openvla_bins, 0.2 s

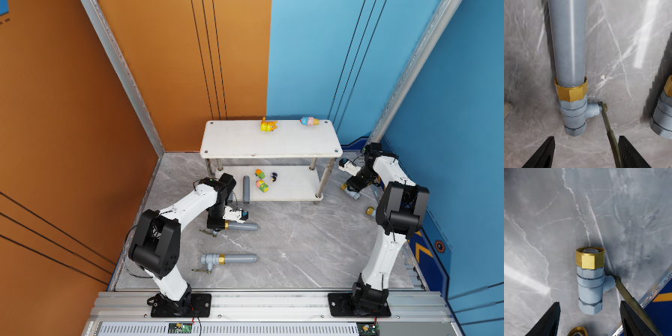R 468 79 992, 1 45 89, 77 -57 28, 59. L -137 221 874, -8 63 78, -3 78 -63, 61. Camera 893, -1 -65 -76

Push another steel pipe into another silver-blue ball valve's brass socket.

128 129 129 128 128 127 156 129 127 128 131 128 122 165
